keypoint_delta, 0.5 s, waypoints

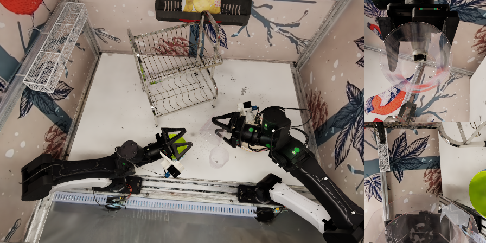R 128 653 328, -88 29 39, 27 96 -10, 72. L 22 687 297, 92 -22 34, 27 96 -11, 90. Camera 951, 1 88 47, 100 -1 0

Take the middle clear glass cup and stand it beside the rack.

R498501502508546490488467496 L500500500501504499499496500
